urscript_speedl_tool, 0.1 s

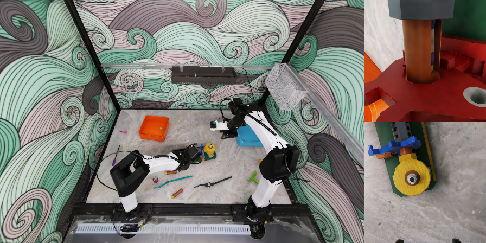R 230 689 488, -32 94 11, 2 -10 99, 41. L -12 818 436, -12 72 69, 13 70 -70, 26. Camera 887, 0 76 65, 100 -1 0

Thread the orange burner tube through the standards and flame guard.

speedl(in_tool([0.000, 0.000, 0.000, 0.00, 0.00, 0.00]), a=5) # right
rq_move(142) # right
speedl(in_tool([-0.010, -0.014, 0.005, 0.05, 0.05, 0.07]), a=5) # left
rq_move(200) # left
